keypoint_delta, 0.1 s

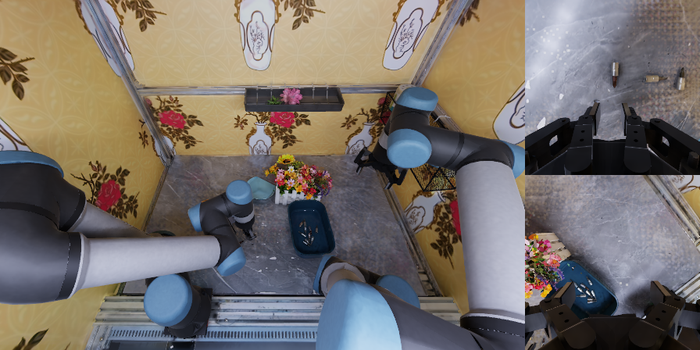R 350 562 446, 1 100 -1, 74 -1 -67, 85. L -78 808 377, 0 100 1, -52 -1 86, 26. Camera 880, -1 77 64, 100 2 0

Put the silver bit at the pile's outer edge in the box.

L466512488498501502501500494
